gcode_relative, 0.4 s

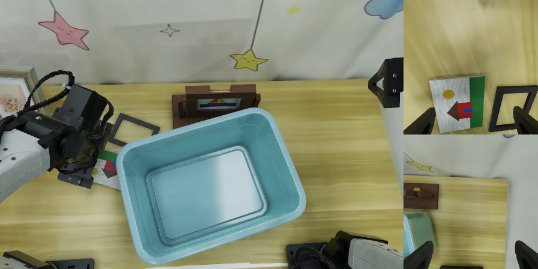R 273 -351 306, 45 1 -89, 2 -100 0, 94. L 256 209 51, 17 5 -98, 93 -35 14, 94. Camera 59 -5 726, 32 -5 -95, -6 -100 3

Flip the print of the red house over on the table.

T2 G91 G1 X1.2 Y-0.6 Z-1.5 A-0.3 B0.2 C-0.1 S93.9
